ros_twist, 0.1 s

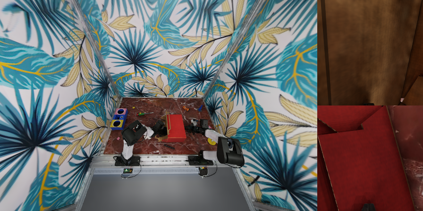R 268 -208 74, 41 73 -54, -27 -47 -84, 0. L 240 -56 13, 11 -78 -61, 8 -61 79, 0. Camera -105 62 890, 63 -2 -78, -1 -100 2

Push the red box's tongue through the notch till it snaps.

right_twist: {linear: {x: 0.001, y: 0.033, z: -0.005}, angular: {x: 0.16, y: -0.10, z: 0.02}}
right_gripper: {position: 0.000}
left_twist: {linear: {x: 0.000, y: 0.002, z: -0.006}, angular: {x: 0.00, y: 0.00, z: 0.00}}
left_gripper: {position: 0.000}
